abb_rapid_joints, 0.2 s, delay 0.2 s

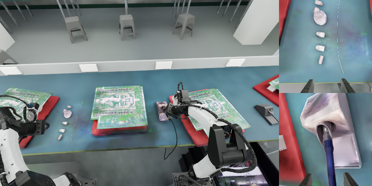R joints 4 93 62 -33 -20 27, 371 -226 93, 38 37 -85, -22 -85 -47, 40. L joints 41 73 72 -64 21 37, 258 454 214, 53 -1 -85, -1 -100 0, 35. Camera -62 -18 830, 64 -4 -77, -6 -100 0
T_ROB_R: MoveAbsJ [4.1,93.4,61.9,-33.0,-19.9,27.3], vmax, fine, tool0;
T_ROB_R: g_MoveTo 39.6;
T_ROB_L: MoveAbsJ [41.0,73.4,72.3,-63.7,20.7,36.5], vmax, fine, tool0;
T_ROB_L: g_MoveTo 35.0;

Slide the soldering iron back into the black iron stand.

T_ROB_R: MoveAbsJ [3.8,88.3,68.9,-47.4,-17.0,21.7], vmax, fine, tool0;
T_ROB_R: g_MoveTo 40.2;
T_ROB_L: g_MoveTo 36.3;
